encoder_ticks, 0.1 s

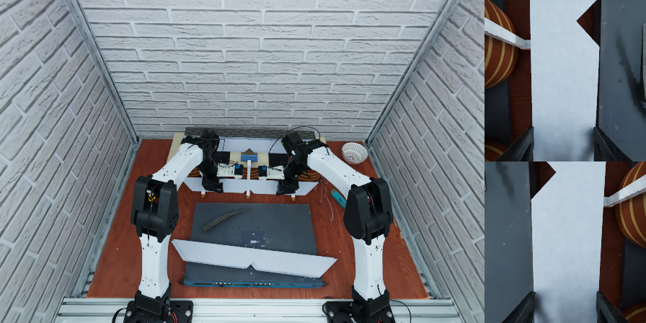R joints 23 122 106 -63 -16 -65, 402 -82 104, 6 33 -94, 100 -2 6, 59. L joints -16 121 104 -66 17 75, 409 136 105, 5 -33 -94, -100 3 -6, 59. Camera -118 64 890, 63 -1 -78, 0 -100 1
2314,3437,3252,1333,1867,1307,59,1868,3426,3237,1302,2244,2905,59

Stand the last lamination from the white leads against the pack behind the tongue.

2341,3304,3096,1514,1951,1320,42,1853,3288,3077,1489,2194,2905,42
